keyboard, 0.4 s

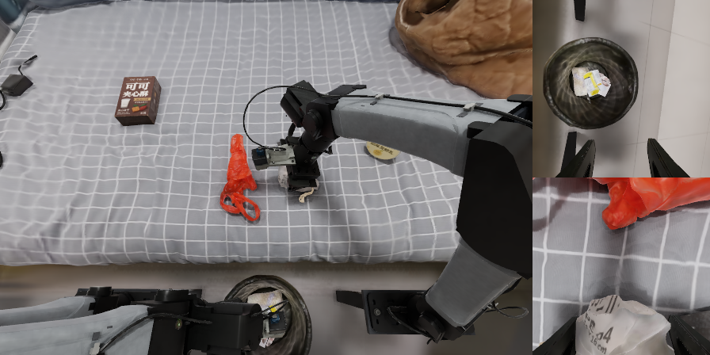R 51 529 248, -30 95 -7, -13 3 99, 80. L -52 569 -109, 35 89 -30, 10 -36 -93, 48. Camera 1113, -1 91 41, 100 1 0

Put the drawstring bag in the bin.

R> a1 r23 s11 k2 j13 x6 L> d1 r1 s1
